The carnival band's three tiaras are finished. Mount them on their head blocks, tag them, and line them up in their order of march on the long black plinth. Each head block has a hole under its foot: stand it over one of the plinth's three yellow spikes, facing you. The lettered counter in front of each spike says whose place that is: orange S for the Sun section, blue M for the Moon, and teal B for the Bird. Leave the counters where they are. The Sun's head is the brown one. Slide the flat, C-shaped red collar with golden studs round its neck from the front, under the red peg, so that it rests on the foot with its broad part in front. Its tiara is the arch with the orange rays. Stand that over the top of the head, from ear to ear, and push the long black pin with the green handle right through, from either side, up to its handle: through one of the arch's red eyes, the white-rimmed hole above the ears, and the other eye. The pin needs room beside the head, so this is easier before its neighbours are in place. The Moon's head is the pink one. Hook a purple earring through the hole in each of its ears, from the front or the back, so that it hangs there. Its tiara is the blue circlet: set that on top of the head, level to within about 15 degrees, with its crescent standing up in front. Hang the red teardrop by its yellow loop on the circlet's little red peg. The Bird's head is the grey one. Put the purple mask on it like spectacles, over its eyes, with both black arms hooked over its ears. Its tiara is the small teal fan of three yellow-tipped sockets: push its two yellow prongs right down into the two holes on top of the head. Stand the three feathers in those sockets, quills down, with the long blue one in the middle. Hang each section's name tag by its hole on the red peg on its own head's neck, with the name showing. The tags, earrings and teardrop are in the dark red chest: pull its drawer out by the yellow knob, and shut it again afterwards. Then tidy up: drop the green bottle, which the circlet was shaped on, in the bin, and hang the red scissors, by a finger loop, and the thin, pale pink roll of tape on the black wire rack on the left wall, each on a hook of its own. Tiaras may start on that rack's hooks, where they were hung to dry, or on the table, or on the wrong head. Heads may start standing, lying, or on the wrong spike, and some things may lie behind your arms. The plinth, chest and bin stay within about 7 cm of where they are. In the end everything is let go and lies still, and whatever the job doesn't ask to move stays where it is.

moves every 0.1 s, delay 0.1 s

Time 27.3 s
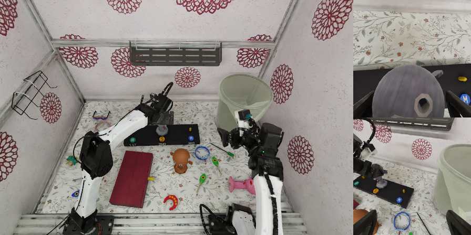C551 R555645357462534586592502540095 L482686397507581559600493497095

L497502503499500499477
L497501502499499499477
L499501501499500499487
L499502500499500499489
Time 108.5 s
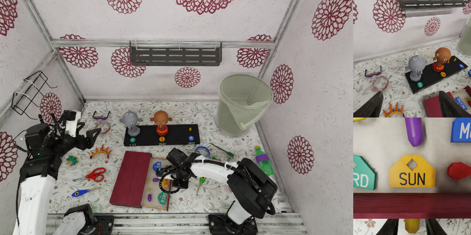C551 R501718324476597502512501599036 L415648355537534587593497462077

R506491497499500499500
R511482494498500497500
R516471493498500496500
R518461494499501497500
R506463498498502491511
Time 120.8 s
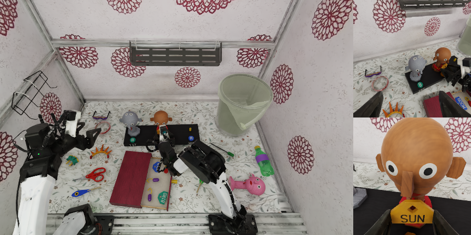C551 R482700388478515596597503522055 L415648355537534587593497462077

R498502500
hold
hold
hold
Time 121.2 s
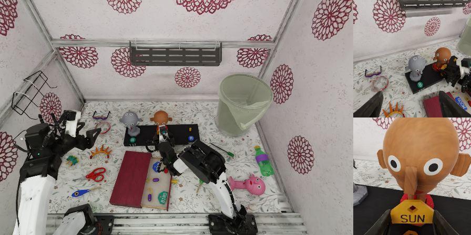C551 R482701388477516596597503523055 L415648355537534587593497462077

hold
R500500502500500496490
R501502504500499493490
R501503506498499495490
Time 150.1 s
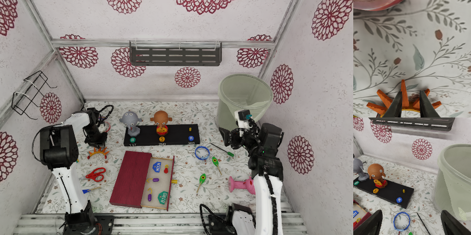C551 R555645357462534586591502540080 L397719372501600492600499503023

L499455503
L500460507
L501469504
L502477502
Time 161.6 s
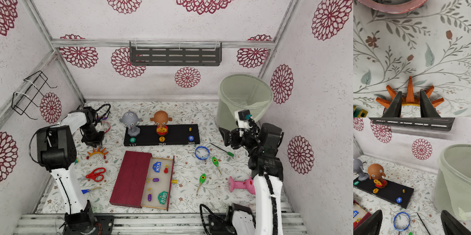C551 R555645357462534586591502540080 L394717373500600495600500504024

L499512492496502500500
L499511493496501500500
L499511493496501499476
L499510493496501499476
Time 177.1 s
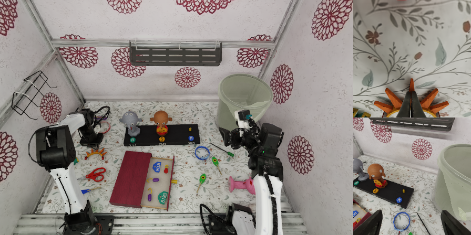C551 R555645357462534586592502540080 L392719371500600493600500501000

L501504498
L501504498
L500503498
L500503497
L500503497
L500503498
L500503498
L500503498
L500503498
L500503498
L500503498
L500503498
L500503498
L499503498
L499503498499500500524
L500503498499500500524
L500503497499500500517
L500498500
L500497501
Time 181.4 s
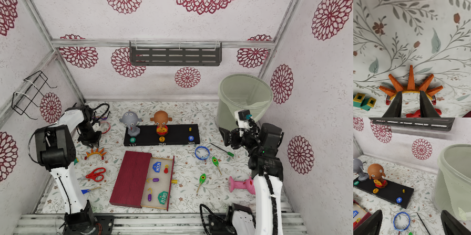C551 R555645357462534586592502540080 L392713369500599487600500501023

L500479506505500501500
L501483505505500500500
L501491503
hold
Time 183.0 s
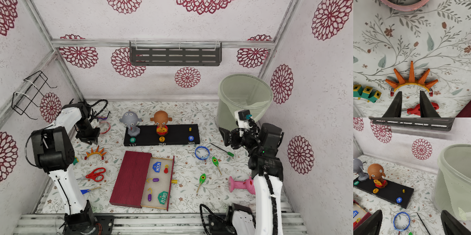C551 R555645357462534586592502540080 L391708372499600494600501501023

L499528499
L500526497
L500522496
L500518496
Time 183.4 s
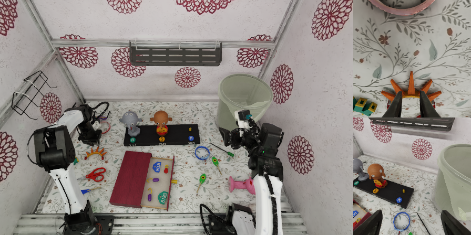C551 R555645357462534586592502540080 L392714373500600495600500501023

L500516495
L500516493497500500500
L500517492496500499500
L500517491496500499500
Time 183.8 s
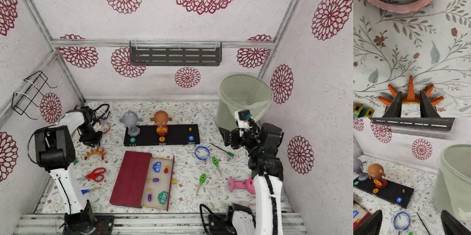C551 R555645357462534586592502540080 L392717372500600495600500501023

L500515491496500499500
L500512492497500500500
L500509493
L500509493
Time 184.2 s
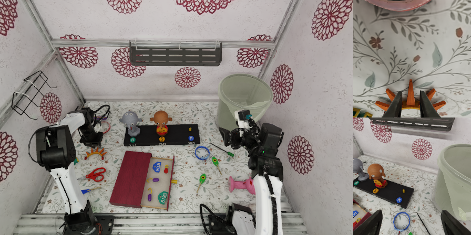C551 R555645357462534586592502540080 L392718372500600495600500501023

L500508492497500500500
L499508492497500500476
L499506493497500500476
L500504496498500500493
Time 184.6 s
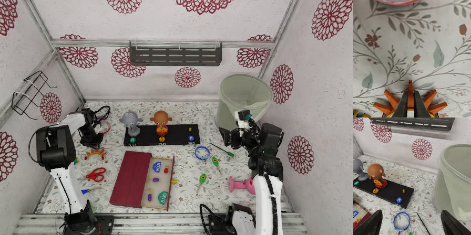C551 R555645357462534586592502540080 L392719371500600494600500501000

L500504496
L500504496
L500504497
L500504497
L500504497
L500504497
L500503497
L500504497
L500503497
L500503497
L500503497
L501503497
L500503497
L500503497
L500503497
L500503497
L500503497498500499524
L500503497498500499524
L500503497499500500517
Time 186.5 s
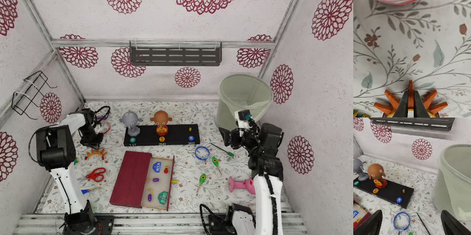C551 R555645357462534586592502540080 L393719371502600493600498501022

L496503498
L496503498
L495503498
L496503498
L495503498
L496503498
L496503498
L495503498
L496503498
L496503498
L496503498
L495503498
L496503498
L496503498
L496503498
L496503498
L493499494498500503500
L490495491497500504500
L490498492498499504500
L489501492498499504500
L489504492498499504500
L490507491497499504500
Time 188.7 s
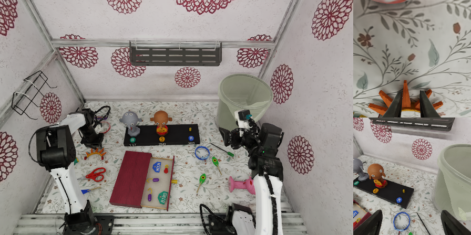C551 R555645357462534586592502540080 L393719371502600494600498500023

L490507491497499504500
L490507491497499504500
L490507491497499504500
L489506492497499504500
L489506492497499504500
L489506492497499504500
L490506492497499504500
L489506492497499504500
L489506492497499504500
L490506492497499504500
L490506492497499504500
L489506492497499504500
L489506492497499504500
L490506492497499504500
L490506492497499504500
L489506492497499504500
L495498494496499503500
L501491496495499502500
L499486495496499502500
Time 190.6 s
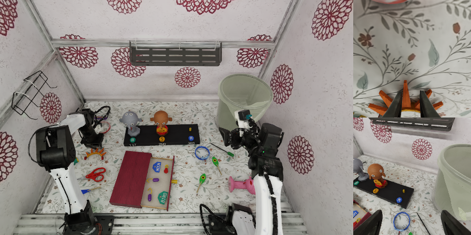C551 R555645357462534586592502540080 L393719371502600494600498500023

L496480494497500502500
L493479493498499503500
L492479496501499503500
L492479502504499503500
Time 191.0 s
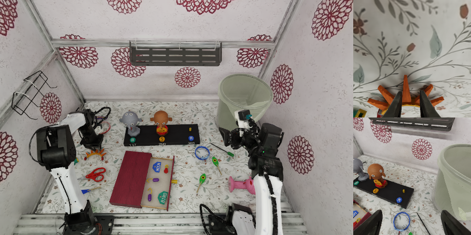C551 R555645357462534586592502540080 L393719367503599487600497501023

L492480506505499503500
L494480507505500503500
L496479507505500503500
L496479508506500503500
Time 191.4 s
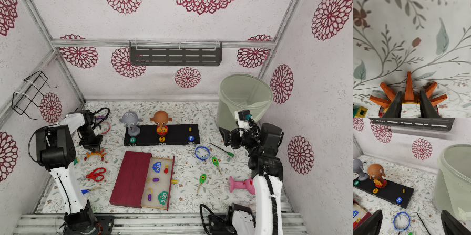C551 R555645357462534586592502540080 L392719367503599486600498502023

L496480509506500503500
L496480509506500503500
L497481509506500502500
L498485508505500502500
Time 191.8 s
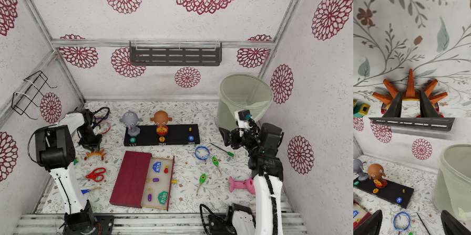C551 R555645357462534586592502540080 L391716368501599488600499501023

L499492505503500501500
hold
L500502499
L500503499
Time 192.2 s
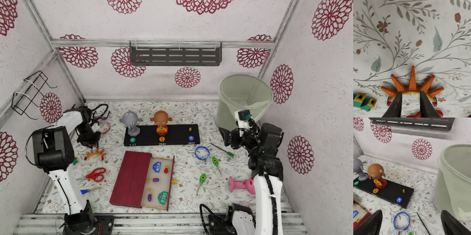C551 R555645357462534586592502540080 L391713369500600491600500501023

L501503500
L501503499
L500502500
L500502499
L500502500
L501502499
L500502499
L502508501501501499500
L503512502
L504515503502502499500
L504514503
L503514502
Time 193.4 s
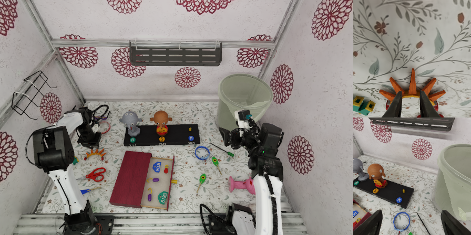C551 R555645357462534586592502540080 L391716369499600493600501501023

L503513501
L503514500499502499500
L503515499
L503515499498502499500
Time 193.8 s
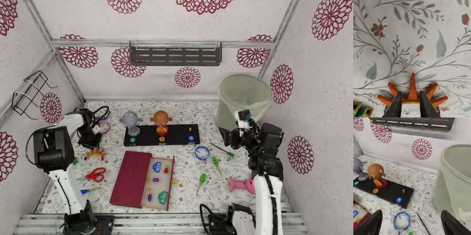C551 R555645357462534586592502540080 L391717370499600494600501501023

L503514497497502499500
L503512497497502499500
L503510497498502499500
L503510498
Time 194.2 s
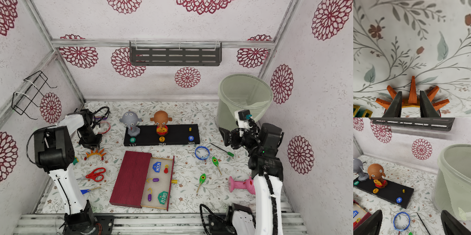C551 R555645357462534586592502540080 L391718369499600494600501501023

L503510498
L503508498
L503505499
L502502499
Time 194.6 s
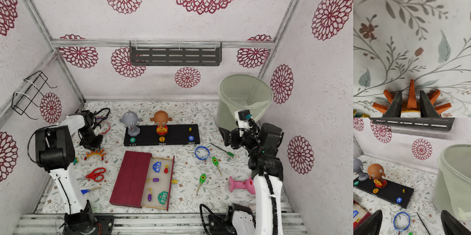C551 R555645357462534586592502540080 L392721369500600492600500499023

hold
hold
L501500500500500499476
L501500500500500499476
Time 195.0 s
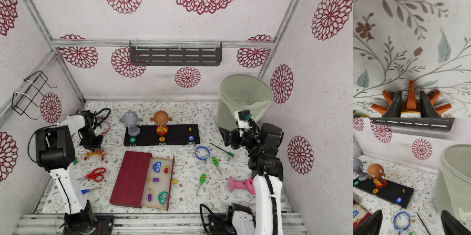C551 R555645357462534586592502540080 L391721369499600492600501499010

L501500500500499499491
L501500500500499499491
L501500500500499499491
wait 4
R502502501496506504500 L502489498499499499491
R504504501492511509500 L502477496498499499491
R507506501489516514500 L502466496
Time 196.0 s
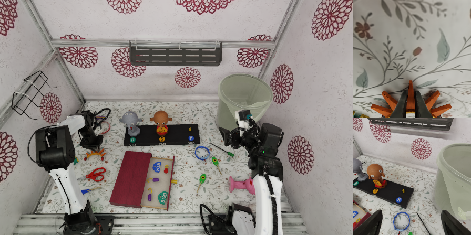C551 R556646358464535587593504537080 L392720368501600490600499499010

R508507500487518516500 L500457499
R509507500487518516500 L502449501503499501491
R509506500488518516500 L504442500506499502491
R508504500490515513500 L505443500507499502491
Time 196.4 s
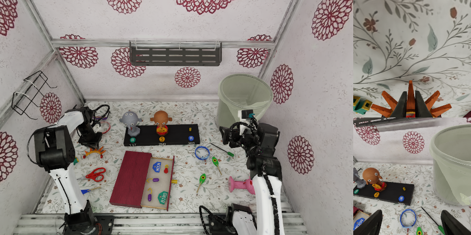C551 R558648358472541587595522521080 L393712368503599489600497500010

R507505501491514512500 L506441501509499502491
R507505501491513512500 L507441502510499502491
R507506501491513512500 L509441502510499503491
R507506501491513512500 L511438503512499503491
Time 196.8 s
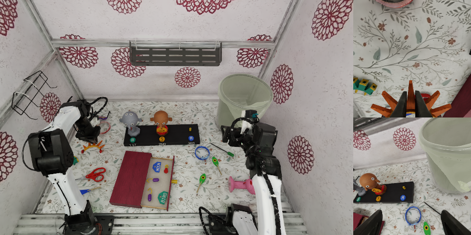C551 R560651358478545586594534507080 L396698370503600496600497500010

R507506500491513512500 L512437503513499503491
R506506500491513512500 L512438503513498502491
R507507500491513511500 L512439503514498502491
R506507500491513511500 L513440504515498503491
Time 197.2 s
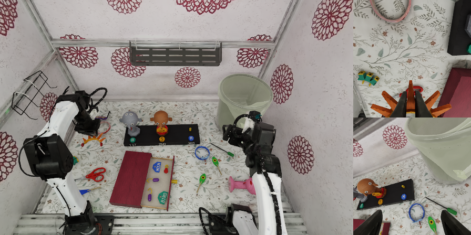C551 R562654358482551584590544492080 L401684372502600506600498500010

R507508501491513511500 L515441504515498503491
R507508500492513511496 L517441505517498503491
R508508500492514511500 L517441506518497503491
R508508500492514511500 L518442506519497503491
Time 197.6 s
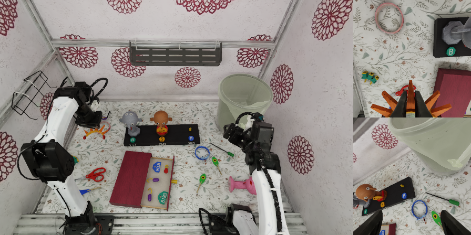C551 R564657358486556582583552478077 L408671374502598518600498499010

R506505500494510508500 L510453505515496503491
R506505500494510508493 L511454506517496503490
R506505500493510509493 L512454507518496504491
R507506500492511510500 L517448510522496504491
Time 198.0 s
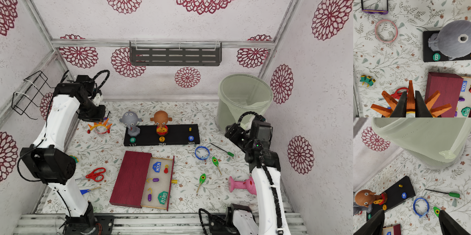C551 R565660359488561579575557467071 L414663376503596526600497500010

R506505500494509507500 L513451510521496504491
R507506499494510508492 L513449512523496503491
R508507499493511508492 L515449515525495503490
R509509500492513510500 L520446518528495503491
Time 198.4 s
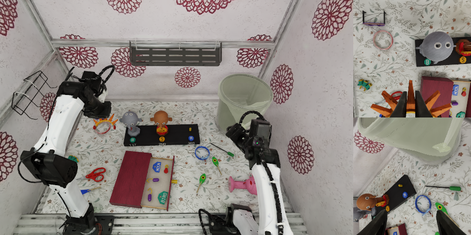C551 R566662359489565575567561457063 L422656378502593537600498499010

R510510500491514511491 L526444519531495502491
R511511499491514511491 L527443520533495501491
R510510499491513510495 L522446520532494501491
R509511499491514511495 L523451521532493500491
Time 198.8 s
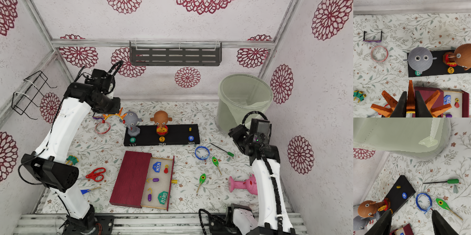C551 R569666359490570571554563445055 L435648381502584554600500497010

R509511499490514512495 L525454523533493500491
R509510499491513511500 L521457521531493499491
R509512498491513511490 L523455522533493498491
R508513498490514512490 L525452523535492497490
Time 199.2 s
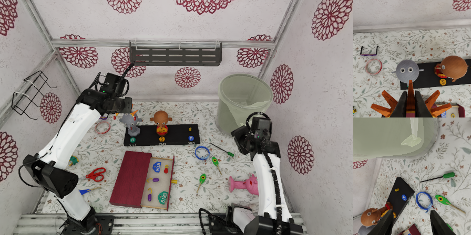C551 R571670359491575565540563433046 L446648385501574567600502496010

R507511498491512510495 L519452519533492496491
R507512498490513512495 L524454519535493495490
R507514497490514513495 L524455519536492494491
R505512497491512511500 L518454517534492494491
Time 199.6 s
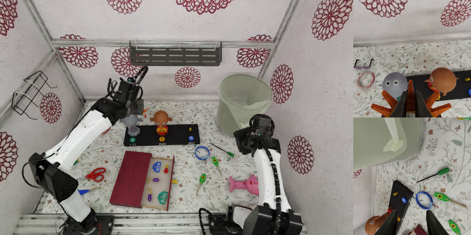C551 R574675359491580560524560424037 L457650389501561580600504496010

R504514497490512512494 L522455517535493493491
R504514498490513513494 L523458518537492493491
R505512498491511512500 L517461515533492493491
R504514498490511512500 L519466514533493493491
